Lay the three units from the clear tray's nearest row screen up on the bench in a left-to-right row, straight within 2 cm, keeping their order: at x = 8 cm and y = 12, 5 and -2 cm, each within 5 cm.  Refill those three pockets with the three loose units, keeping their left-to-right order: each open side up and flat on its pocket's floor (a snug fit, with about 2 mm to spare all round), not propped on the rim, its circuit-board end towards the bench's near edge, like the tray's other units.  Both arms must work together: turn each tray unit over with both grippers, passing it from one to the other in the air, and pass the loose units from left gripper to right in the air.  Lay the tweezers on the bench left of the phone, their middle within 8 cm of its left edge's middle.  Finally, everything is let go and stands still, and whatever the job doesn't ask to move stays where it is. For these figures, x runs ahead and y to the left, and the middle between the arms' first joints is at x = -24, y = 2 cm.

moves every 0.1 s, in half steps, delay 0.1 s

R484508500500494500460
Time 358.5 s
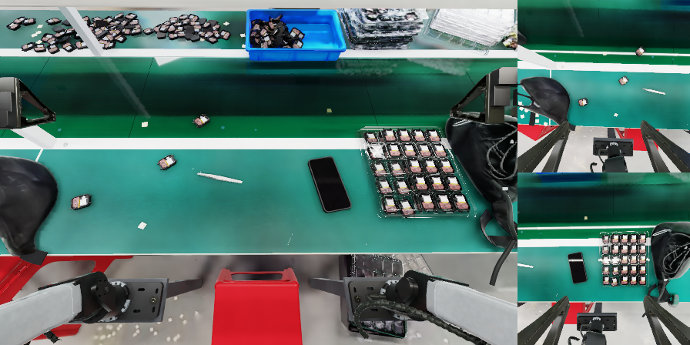C565 R585564309500590543600500501093 L406566304496590542600501507093

R468518502500488500460
R442530503502480502460
R426530504506476501474
R438518505508480501483
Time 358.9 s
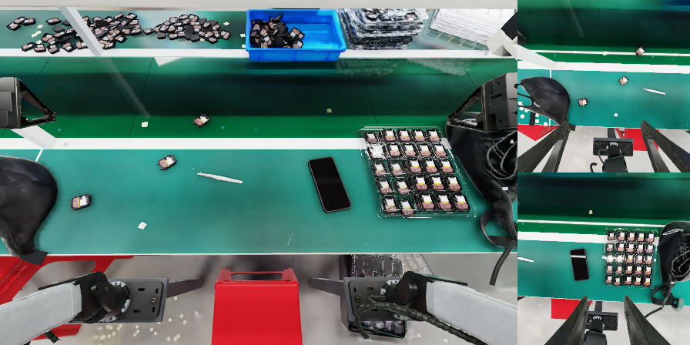C565 R581569309497592540600500507045 L406566304496590542600501507093

R439516509510480501500
R437520513510480503500
R425530511510476503500
R445516510510484503500
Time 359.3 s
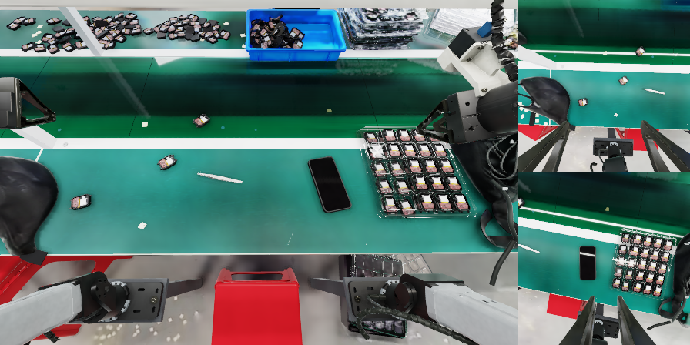C565 R569575308490592539597501523029 L406566304496590542600501507093

R443514513510484503500
R437516515512482503500
R423528511511476505500
R445518510509484505500
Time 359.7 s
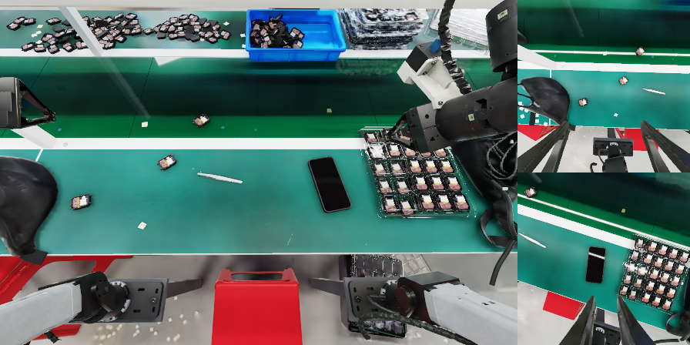C565 R558581309485591538594501535029 L406566304496590542600501507093

R443514513511484505500
R433514516511482505500
R417528512509474505500
R441522511507482505500
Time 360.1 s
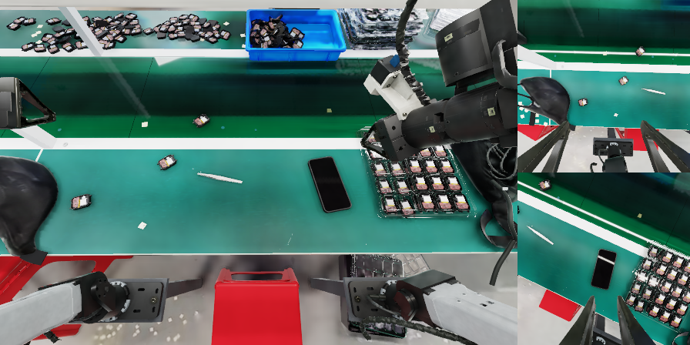C565 R550585309481591538590501544029 L406566304496590542600501507093

R441526515507484505500
R431526514507480505500
R413536512505474506500
R435526512505480506500
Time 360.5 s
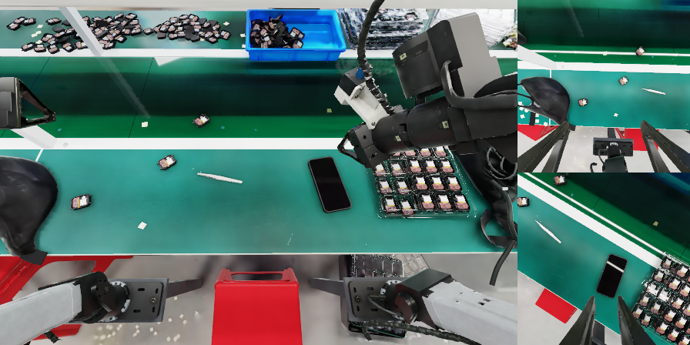C565 R540590309476590537584500554029 L406566304496590542600501507093

R435526514505480506500
R429524512507476507500
R411534510505470507500
R430528506505476506500
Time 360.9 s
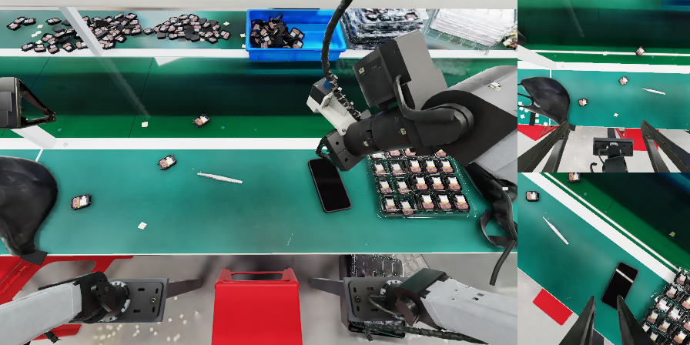C565 R529596310471590534577501564029 L406566304496590542600501507093

R430526508505476506500
R424526507507474507500
R410534506505468507500
R428526504505474507500
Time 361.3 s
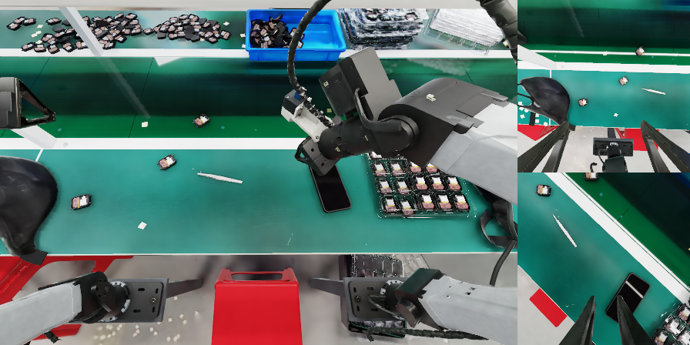C565 R519602310467589530569501572029 L406566304496590542600501507093

R428526506505474507500
R422524507505472507500
R408534505505466507500
R426522504505474507500
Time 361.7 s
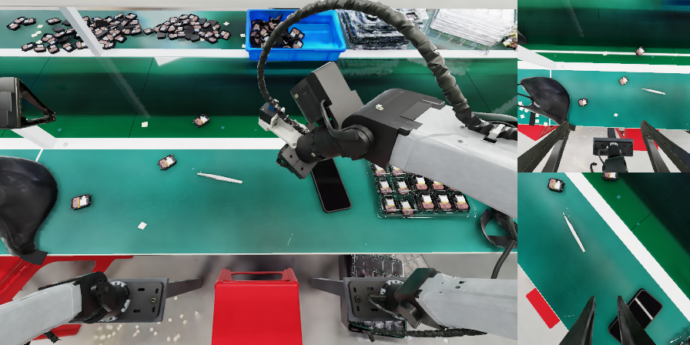C565 R509609310464590526560501580029 L406566304496590542600501507093

R423510509507474509500
R413504514509472511500
R399514514507466511500
R420512507505472509500
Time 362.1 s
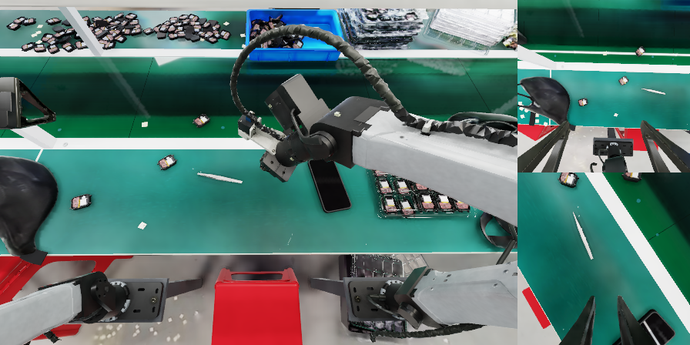C565 R499614310461590521550501587029 L406566304496590542600501507093

R424516505505472509500
R418516505505470511500
R402522507505466511500
R422518501505472509500
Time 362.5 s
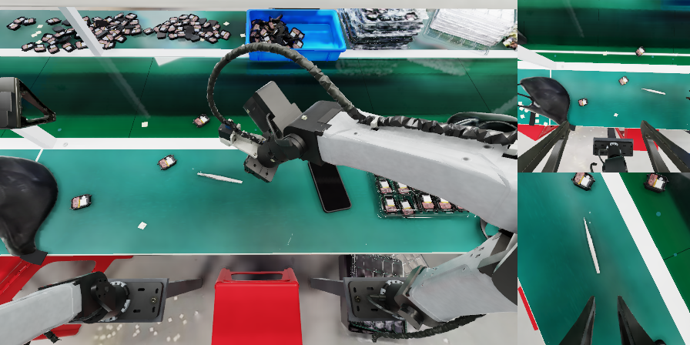C565 R491619311458589517541501591029 L406566304496590542600501507093

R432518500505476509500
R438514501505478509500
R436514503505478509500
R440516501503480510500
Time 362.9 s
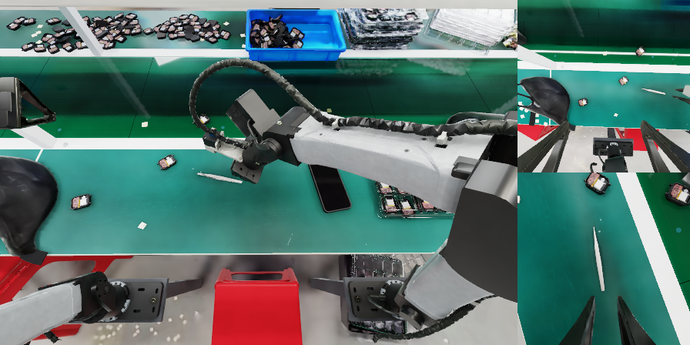C565 R482625311455589513529501596029 L406566304496590542600501507093

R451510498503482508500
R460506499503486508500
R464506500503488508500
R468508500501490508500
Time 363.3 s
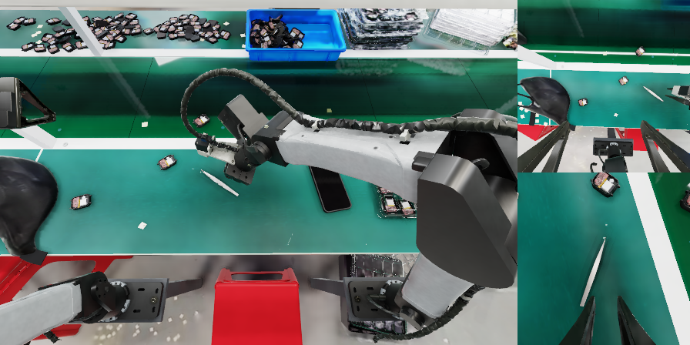C565 R477629311454588511524501597029 L406566304496590542600501507093

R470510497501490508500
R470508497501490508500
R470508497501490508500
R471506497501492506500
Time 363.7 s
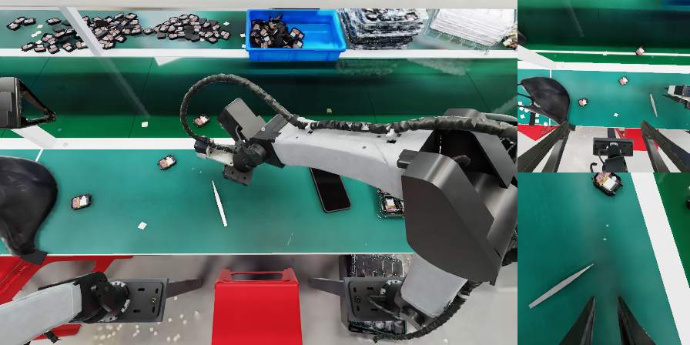C565 R476631311454588510522501597029 L406566304496590542600501507093

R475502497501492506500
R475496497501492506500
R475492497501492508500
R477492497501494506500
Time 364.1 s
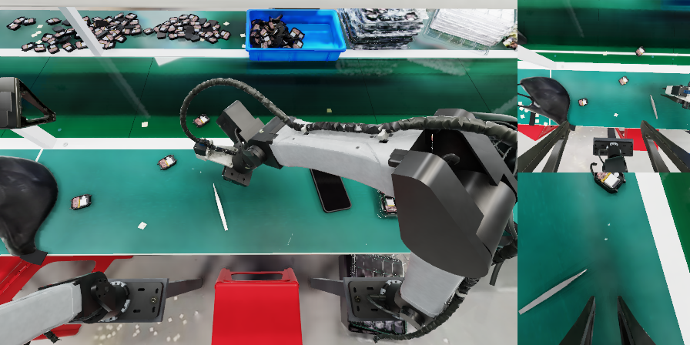C565 R475633311454588509521501598029 L406566304496590542600501507093

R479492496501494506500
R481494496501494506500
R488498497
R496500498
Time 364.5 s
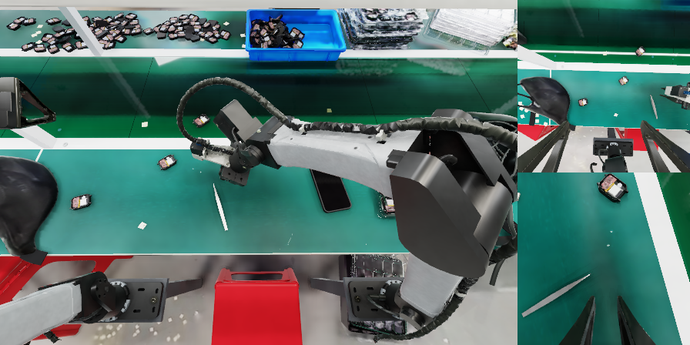C565 R473632311452587509519501598029 L406566304496590542600501507093

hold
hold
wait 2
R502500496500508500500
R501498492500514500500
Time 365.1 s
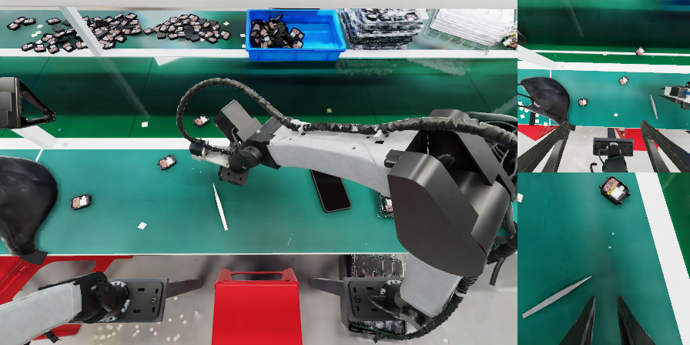C565 R472632311450586508518501598029 L406566304496590542600501507093

R502500482500526498500
R507500475500536498500
R509492473500548498500
R507478477504558502500
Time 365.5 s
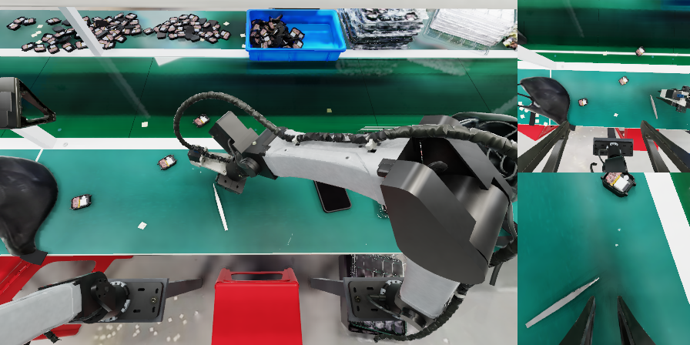C565 R472635307452587510524502597029 L406566304496590542600501507093

R504470483506564503500
R506472483506568503500
R508476485506570503500
R512478484506572503500
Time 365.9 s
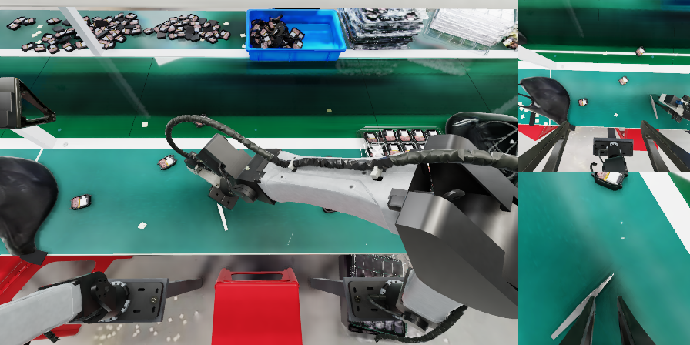C565 R470635300458588521547502588029 L406566304496590542600501507093

R516478484506572503500
R518478486506572503500
R522478485506572501500
R527480487506568501500
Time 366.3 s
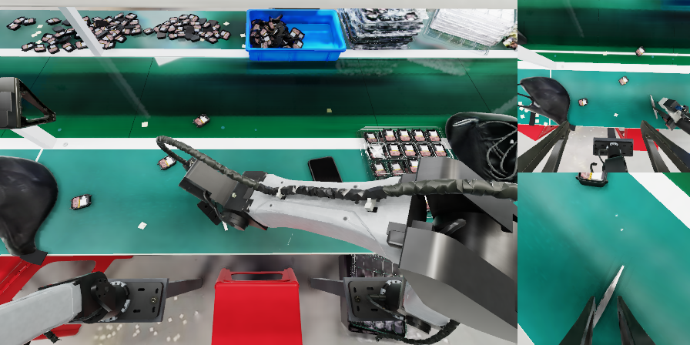C565 R469635295465588533569501572029 L406566304496590542600501507093

R524478495506558501500
R520478502506550501500
R521480506506546499500
R520486502506542499500
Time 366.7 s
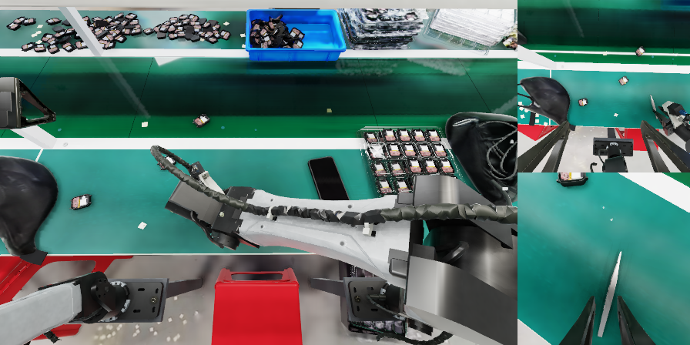C565 R470633291473588540584501555029 L406566304496590542600501507093

R522494499506534495500
R524500497505534493500
R524502499505534493500
R523500503507528493500
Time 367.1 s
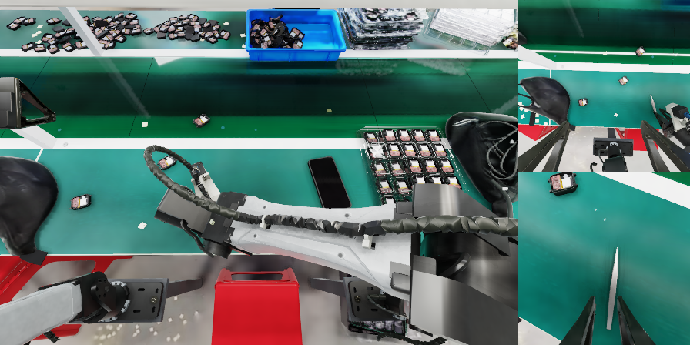C565 R469632290476587542590502545029 L406566304496590542600501507093

R523500507507522493500
R523500511507516493500
R522500514507512493500
R519498512507510495500
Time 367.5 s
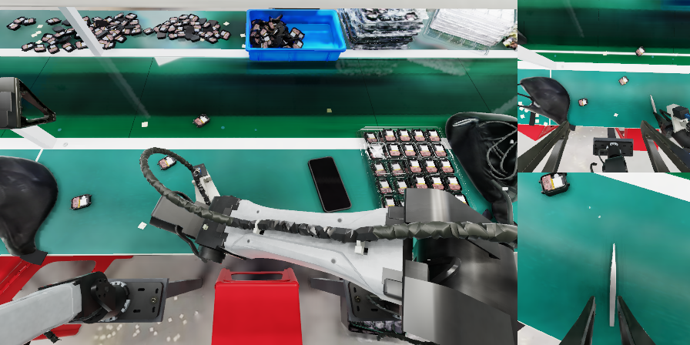C565 R470632289481588544593502537029 L406566304496590542600501507093

R519498512507510495500
R515498510506508495500
R513500507504504496500
R508500503
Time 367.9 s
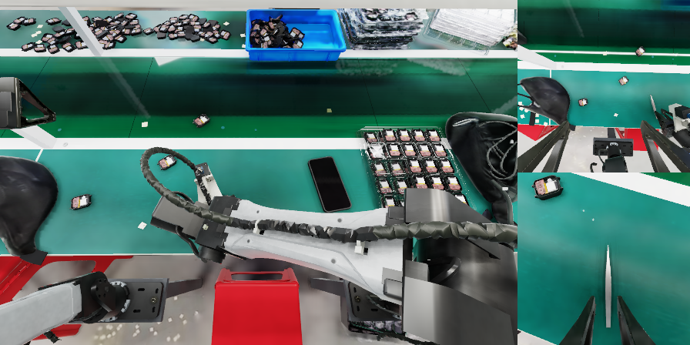C565 R472632290483587547594500534029 L406566304496590542600501507093

R504500502
hold
hold
hold
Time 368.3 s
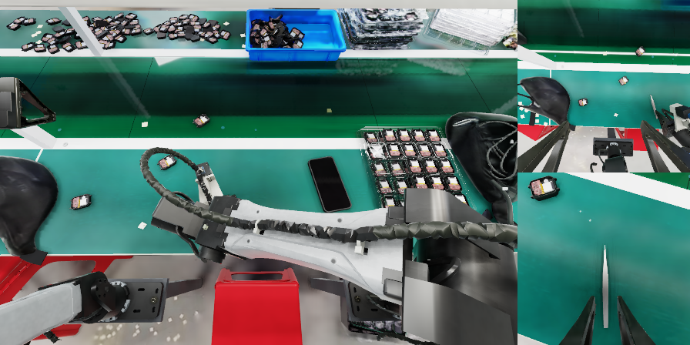C565 R472632290485587548594498533029 L406566304496590542600501507093

R499514506
R497524510
R497528512
R497532508
R499530506
R498530504
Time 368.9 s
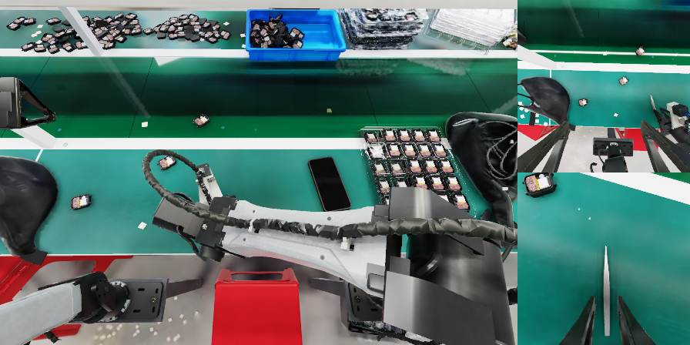C565 R472634291485587548594498533029 L406566304496590542600501507093

R500526502
R500524502
R502524502
R502522502
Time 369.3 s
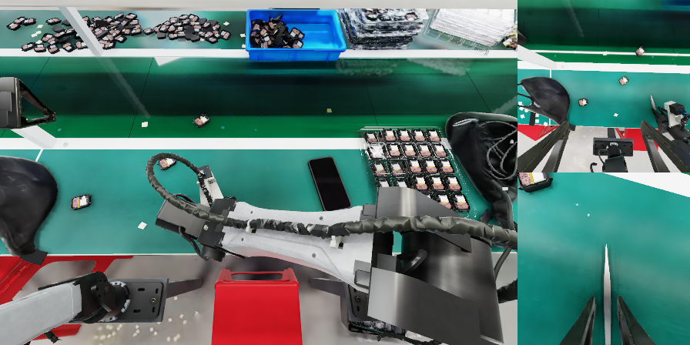C565 R472637291485586548594499533029 L406566304496590542600501507093

R502522502
R502520502
R502516502
R502514502
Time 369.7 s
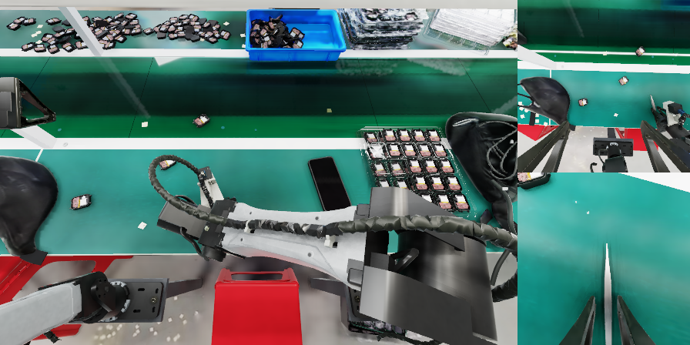C565 R471638291484586548594499533029 L406566304496590542600501507093

R502512502
R502514502
R504512502
R502508500
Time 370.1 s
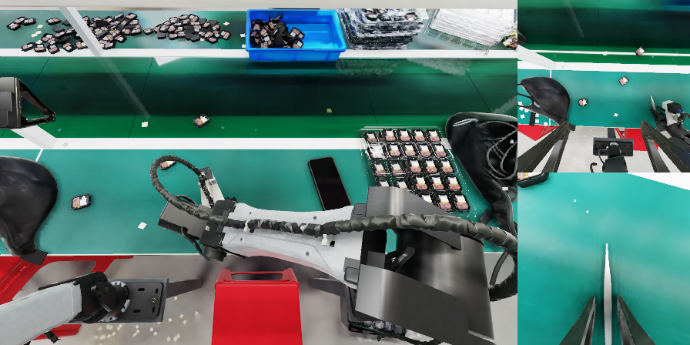C565 R471639292484586548594499533029 L406566304496590542600501507093

hold
hold
hold
R502502498
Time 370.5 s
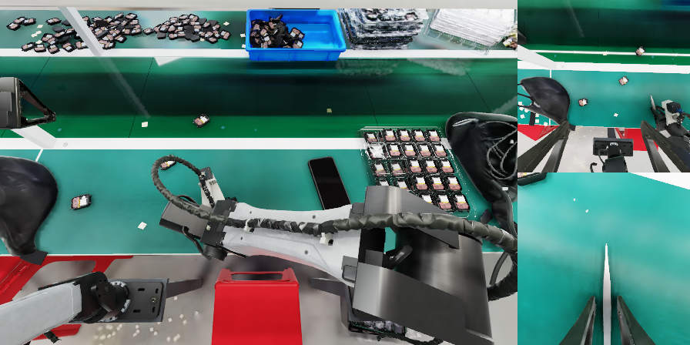C565 R472640292484586548594499534029 L406566304496590542600501507093

R502502498
R502504498
R502504498
R502502498
R502502498
R502502498
R502502498
R502502498
R502502498
R502502498
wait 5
R502502500500500500478
R502502500500500500478
R504502502500500498489
R506502501
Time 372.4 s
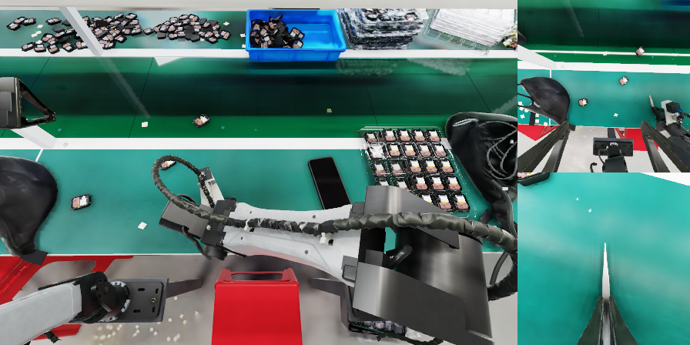C565 R471640292483587547594500534009 L406566304496590542600501507093

R506502501502500498492
R506502501502500498492
R506496501502502498492
R506492501
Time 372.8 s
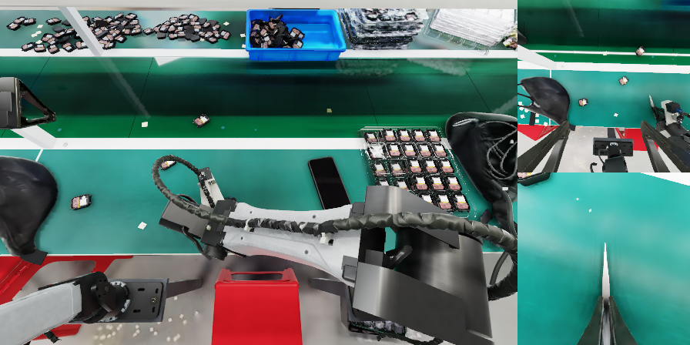C565 R471640292483587547594500534008 L406566304496590542600501507093

R506482501
R506470501
R504454502
R502438502
R513418509
R522400516505502506492
R535396528505504511492
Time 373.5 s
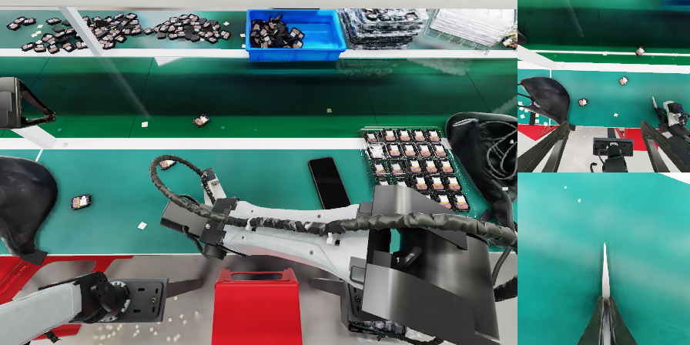C565 R476638291489589545594494534008 L406566304496590542600501507093

R552406532508506513492
R558426532507506511492
R560446529507506511492
R556454532508504513492
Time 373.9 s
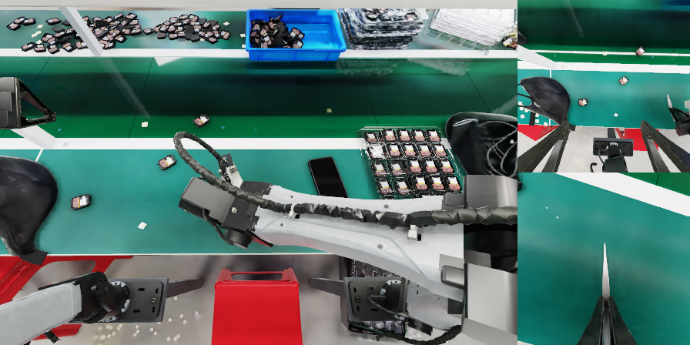C565 R487630294491589545595494530008 L406566304496590542600501507093

R554456532510504515492
R549456539512506517492
R545456541512506519492
R541460542512506519492
